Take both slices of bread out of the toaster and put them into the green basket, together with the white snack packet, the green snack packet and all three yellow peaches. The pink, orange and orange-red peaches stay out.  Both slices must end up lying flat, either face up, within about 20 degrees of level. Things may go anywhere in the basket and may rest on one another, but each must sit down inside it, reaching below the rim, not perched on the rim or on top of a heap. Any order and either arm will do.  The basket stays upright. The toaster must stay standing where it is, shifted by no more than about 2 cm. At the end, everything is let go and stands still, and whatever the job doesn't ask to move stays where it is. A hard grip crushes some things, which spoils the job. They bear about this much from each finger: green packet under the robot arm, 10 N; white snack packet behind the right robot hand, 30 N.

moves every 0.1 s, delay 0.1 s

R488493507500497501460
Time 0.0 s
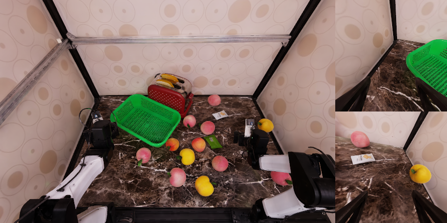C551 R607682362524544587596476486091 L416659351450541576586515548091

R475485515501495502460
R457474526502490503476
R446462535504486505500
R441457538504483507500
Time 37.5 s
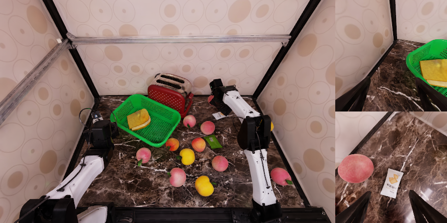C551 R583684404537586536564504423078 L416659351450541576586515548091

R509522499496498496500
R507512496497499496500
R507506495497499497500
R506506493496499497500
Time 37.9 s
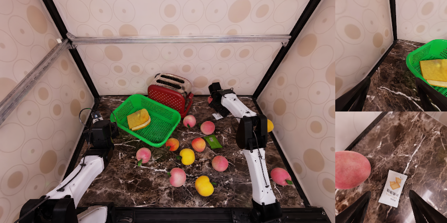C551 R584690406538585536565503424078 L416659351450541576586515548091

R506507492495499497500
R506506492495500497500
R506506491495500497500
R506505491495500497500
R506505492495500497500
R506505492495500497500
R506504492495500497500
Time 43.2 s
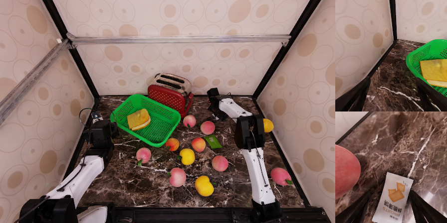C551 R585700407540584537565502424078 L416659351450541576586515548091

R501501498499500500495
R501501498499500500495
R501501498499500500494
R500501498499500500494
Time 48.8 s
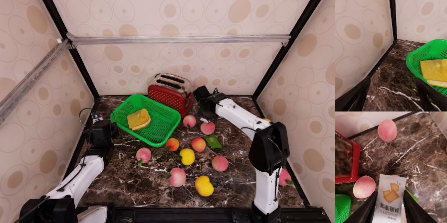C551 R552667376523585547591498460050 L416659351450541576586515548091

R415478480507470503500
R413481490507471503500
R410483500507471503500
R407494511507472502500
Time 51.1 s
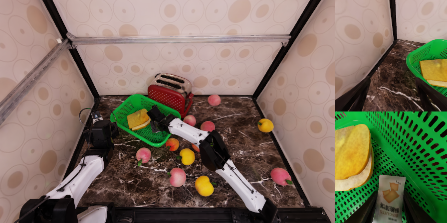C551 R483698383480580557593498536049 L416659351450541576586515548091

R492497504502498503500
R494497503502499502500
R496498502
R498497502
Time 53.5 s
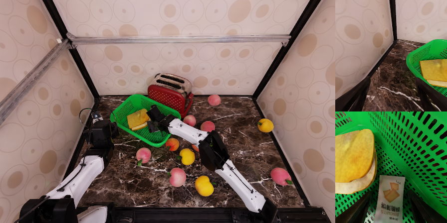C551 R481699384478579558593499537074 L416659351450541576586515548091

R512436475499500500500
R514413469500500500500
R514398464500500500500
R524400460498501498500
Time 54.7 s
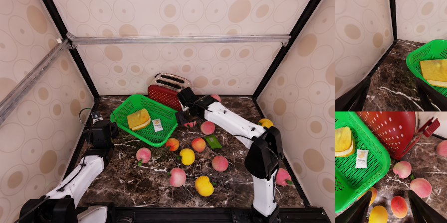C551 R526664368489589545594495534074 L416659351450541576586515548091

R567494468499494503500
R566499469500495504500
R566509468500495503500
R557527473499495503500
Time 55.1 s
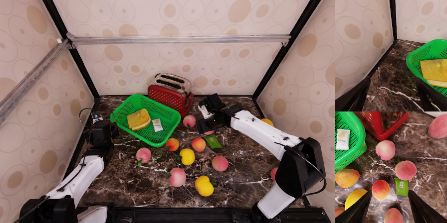C551 R550667357488591540594497535074 L416659351450541576586515548091

R545540479499494503500
R524545491500494503500
R509545500502494503500
R496534507504494503500
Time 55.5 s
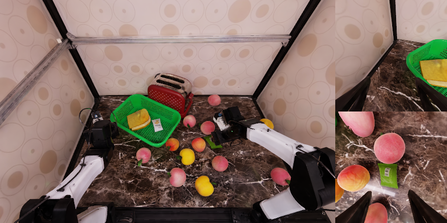C551 R568682350488593535594499534074 L416659351450541576586515548091

R493531509503496503500
R494518506503497502500
R496507503503498502500
R497500500
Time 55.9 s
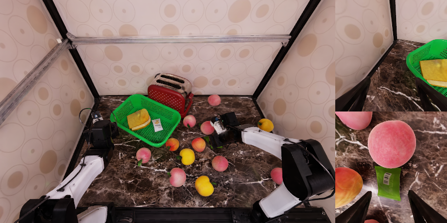C551 R566691352485592536593500538074 L416659351450541576586515548091

R498500497
R499501494
R499502493
R500502492
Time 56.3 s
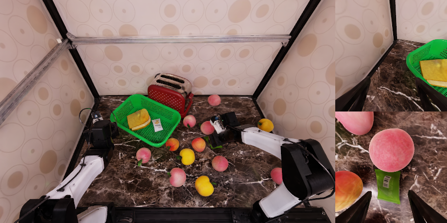C551 R566691354484591539593500538074 L416659351450541576586515548091

R500502492
R500502492
R500502492
R499502492
R499502492
R500501493
R500501494
R500501494
R500500494
R500500494
R500500494
R500500494
R500500494
R500500494
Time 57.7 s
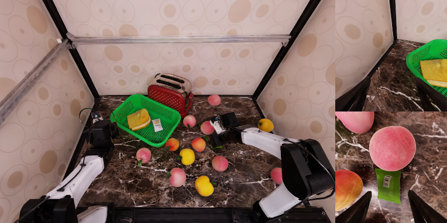C551 R566692353484591538592500538074 L416659351450541576586515548091

R500499496
R500497498
R500496499
R500496499
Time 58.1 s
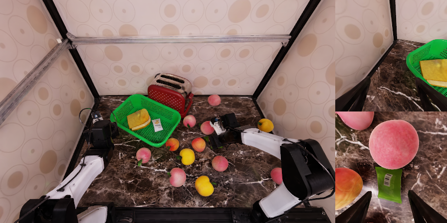C551 R566692352484592537592501539074 L416659351450541576586515548091

R499499500
R499502501
R499503501
R499506502
R499508502
R499509503
R499511502
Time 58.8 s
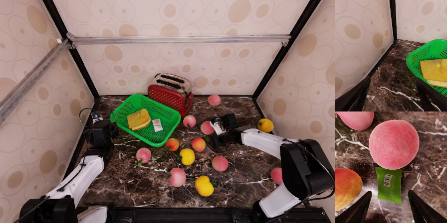C551 R566693352484591538592501539074 L416659351450541576586515548091

R499514502
R500514501
R500514501
R500513502
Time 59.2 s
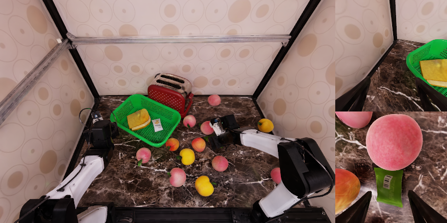C551 R566695352484591538592501539074 L416659351450541576586515548091

R499512502
R500514502
R499514501
R500514501
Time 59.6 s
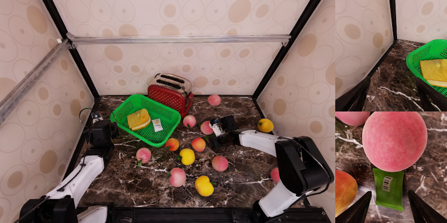C551 R565697353484591538592501539074 L416659351450541576586515548091

R500514501
R500514501
R499513501
R500514500
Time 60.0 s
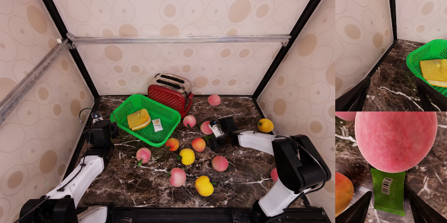C551 R565700353484591538592501539074 L416659351450541576586515548091

R500514501
R500514500
R500500500500500500500
R500500500500500500500
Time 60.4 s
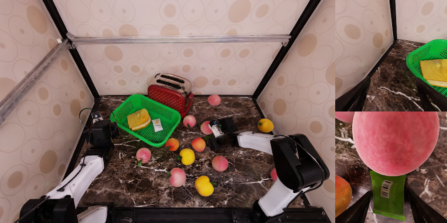C551 R565700354483590540592500539074 L416659351450541576586515548091

hold
hold
R500501499500500500483
R500501499500500500483
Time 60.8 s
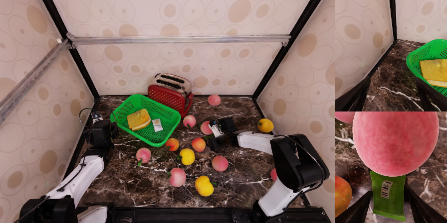C551 R565700354483590540592500539071 L416659351450541576586515548091

R501501499500500500491
hold
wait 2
R507491495
R514480492
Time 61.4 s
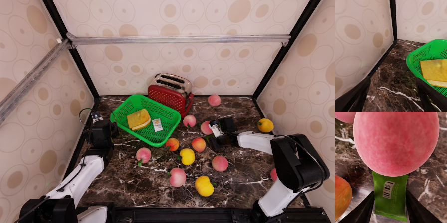C551 R565700354483590540592500539059 L416659351450541576586515548091

R518461487500498500500
R521446486501496500500
R501436488501492500500
R480431493500489500500
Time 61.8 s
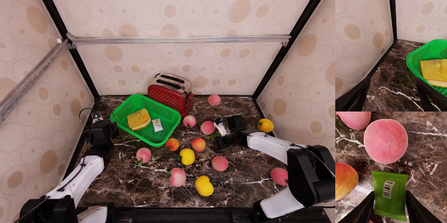C551 R571689350482589542592500540059 L416659351450541576586515548091

R453438502500487500500
R437450504499486500500
R430466506498487499500
R430478511497489498500
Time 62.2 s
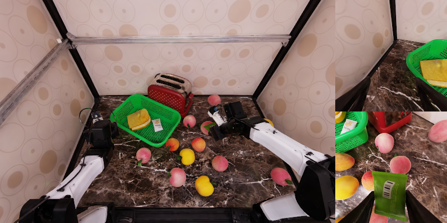C551 R556667353474586544584498554059 L416659351450541576586515548091

R431482514497490498500
R431480517499490499500
R430476519501489499500
R429476519501489500500
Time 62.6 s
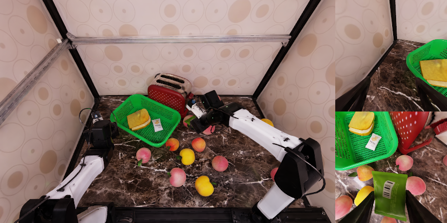C551 R531660359467586538574498567059 L416659351450541576586515548091

R427484518501489499500
R426493517501488498500
R429513517500488498500
R432530517500487497500
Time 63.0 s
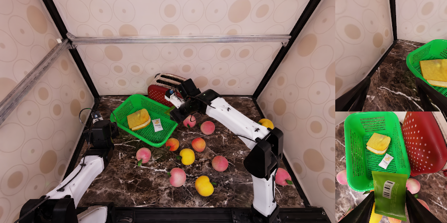C551 R505652367459583538564497577059 L416659351450541576586515548091

R444553516499488497500
R452566515500488497500
R464573511500489498500
R467568513502490501500
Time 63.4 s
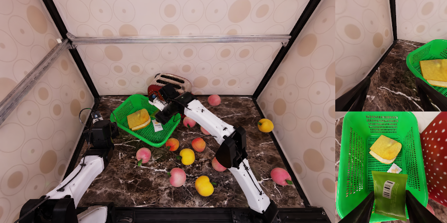C551 R489668373458585532554495584059 L416659351450541576586515548091

R471557513504493503500
R473551513504495504500
R477545510503496503500
R479539508502497503500
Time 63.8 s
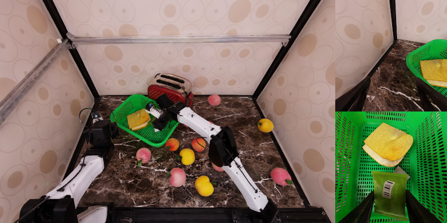C551 R483686376456585530549495587059 L416659351450541576586515548091

R484526505502498502500
R486511504503499503500
R487499503503499503500
R488498503503499503500
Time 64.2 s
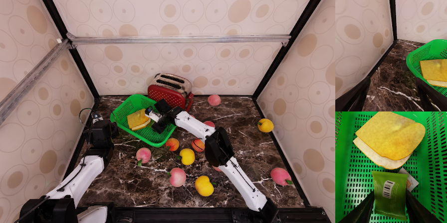C551 R481695377456585529548495588059 L416659351450541576586515548091

R490499501502499502500
R491502501
R492502501
R491502500
R492503500
R492503500
R492503500
R492503500
R492503500
R492503500
R492503500
R492503500
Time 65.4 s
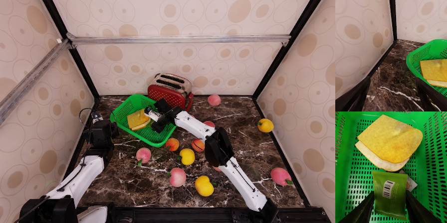C551 R480694378455584530548494588059 L416659351450541576586515548091

R495504500
R498503501
R500502502
R500501502
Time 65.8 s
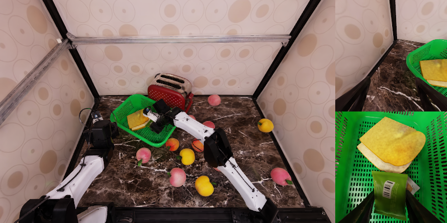C551 R478694378454584530547494588059 L416659351450541576586515548091

R500502501
R500502501
R500502501
R500502501
R500502501
R501502501500500500532
R501502502500500500532
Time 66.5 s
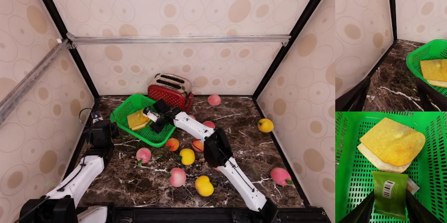C551 R478694378454584530547494588066 L416659351450541576586515548091

R501502501500500500518
R501502501
R501502501
R501503501
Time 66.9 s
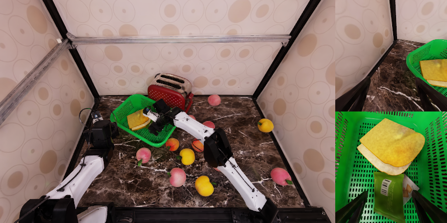C551 R478694378454583531547494588090 L416659351450541576586515548091

R505491498
R509480495
R518462491499504499500
R525441488499507500500
R537417489500517500500
R548406490500525500500
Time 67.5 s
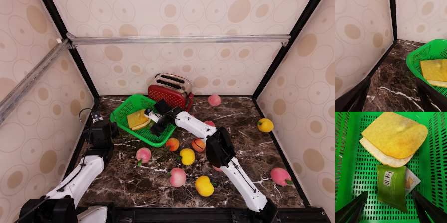C551 R482690374457586529548495587090 L416659351450541576586515548091

R565418492498534498500
R580437492495539496500
R593465494493545494500
R602482499493549493500
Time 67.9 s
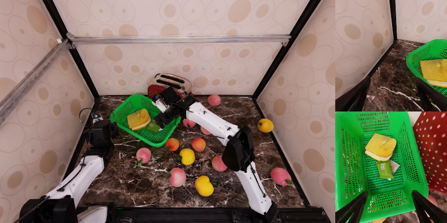C551 R496664371464585539569496572090 L416659351450541576586515548091

R605494503495553493500
R603498504498555494500
R602498504501556495500
R601498504504557495500
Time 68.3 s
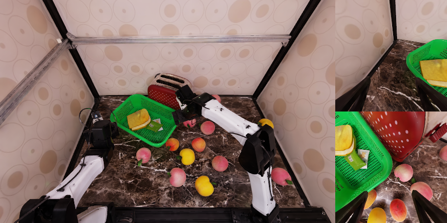C551 R524665372491590544594494532090 L416659351450541576586515548091

R602496504506558495500
R602495503508558494500
R603495501510557493500
R603495499511556491500
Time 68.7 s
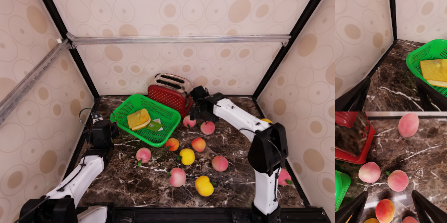C551 R551668375519588543597489479090 L416659351450541576586515548091

R603495496512554490500
R602495496513552488500
R601499494513549487500
R600503494512547486500
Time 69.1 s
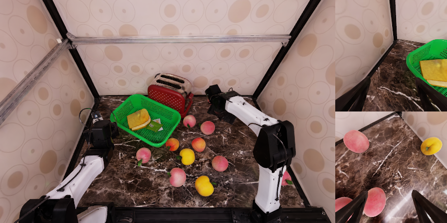C551 R580668378544582536573490433090 L416659351450541576586515548091

R598510493510543485500
R597514492509540484500
R591513494509534484500
R585511496510530485500
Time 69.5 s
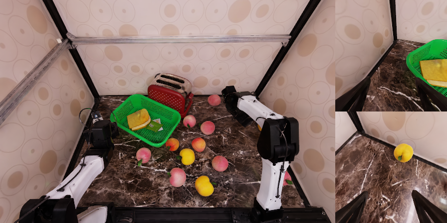C551 R609673378564574520538492408090 L416659351450541576586515548091

R571512498509523486500
R560515499508519487500
R543515499506513489500
R532517498503509491500
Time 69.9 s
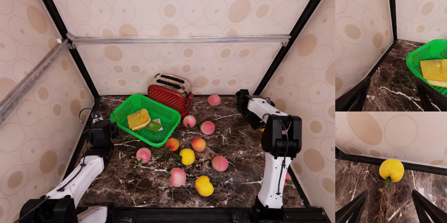C551 R631680378573568509515497401090 L416659351450541576586515548091

R519510495501506493500
R514505492499504493500
R511501489498504494500
R510499488497503494500
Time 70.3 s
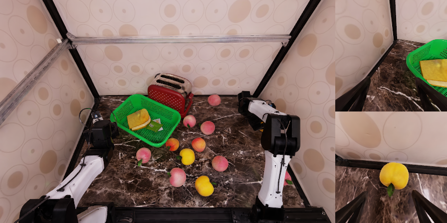C551 R634684381575566510512501401090 L416659351450541576586515548091

R509499487497503494500
R509499487496503494500
R509498487496503494500
R510497487496503494500
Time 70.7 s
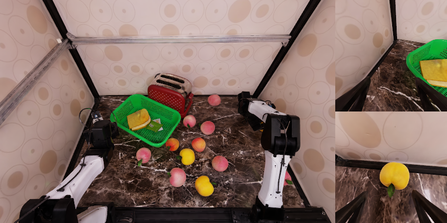C551 R634684381575566510512502401090 L416659351450541576586515548091

R510497487496503495500
R510497487496503495500
R509497487496503495500
R508497487496503495500
R508497487496503495500
R509497487496503495500
R509497487496503495500
R509497487496503495500
R509497487496503495500
R509497487496503495500
R507498488496503495500
R506498490497503496500
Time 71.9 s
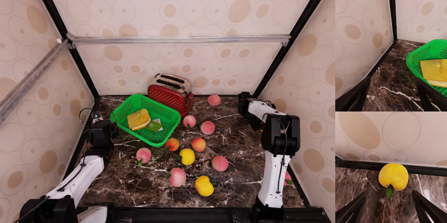C551 R635684380576564509511500401090 L416659351450541576586515548091

R504497493498502498500
R502498495
R502499496
R502499497
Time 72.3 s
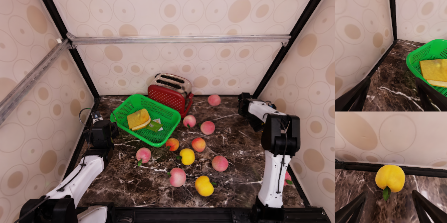C551 R636684378578563507510498401090 L416659351450541576586515548091

R502499497
R502499497
R508505499
R515511500
R523517501
R527524502
R524525503
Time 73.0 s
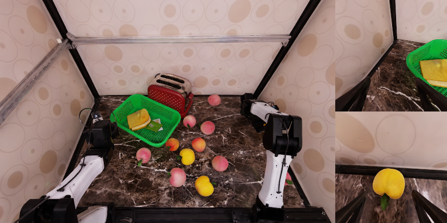C551 R641686378578562505507499400090 L416659351450541576586515548091

R520523505
R514517506
R510514507
R505510506
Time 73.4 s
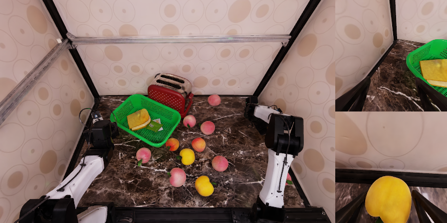C551 R648691377579561504507498400090 L416659351450541576586515548091

R501509504
R498508503
R498508502
R498508502
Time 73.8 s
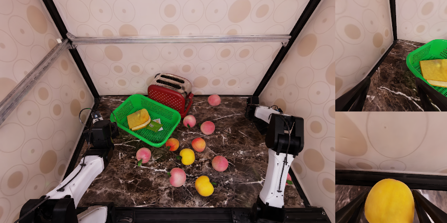C551 R649692378579561505507498400090 L416659351450541576586515548091

R498508502
R498508501
R498508501
R498508501
R498508501
R498508501
R498507501
R498506501
R499503501
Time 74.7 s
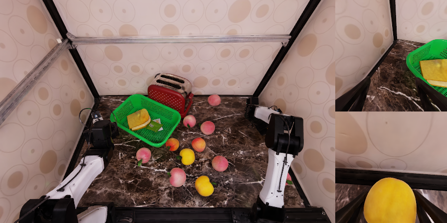C551 R649693378578562505508497400090 L416659351450541576586515548091

hold
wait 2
R500500501501500500495
R500500501501500500495
R500500500500500500492
